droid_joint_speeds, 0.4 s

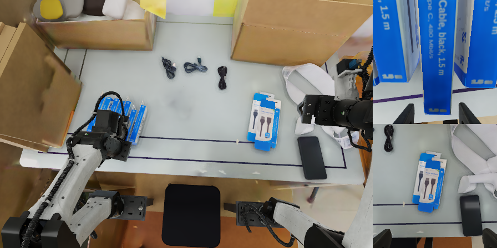R joints -13 77 98 -84 -6 -11, 277 -315 315, 46 -1 -89, -2 -100 0, 94. L joints -1 69 36 -50 -2 11, 196 266 55, 14 3 -99, -20 -98 -5, 47. Camera 45 20 817, 33 1 -94, 5 -100 0

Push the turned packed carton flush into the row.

[0.00, 0.00, 0.00, 0.00, 0.00, 0.00, 0.00, 0.01, 0.02, 0.01, -0.01, 0.01, 0.01, 0.49]
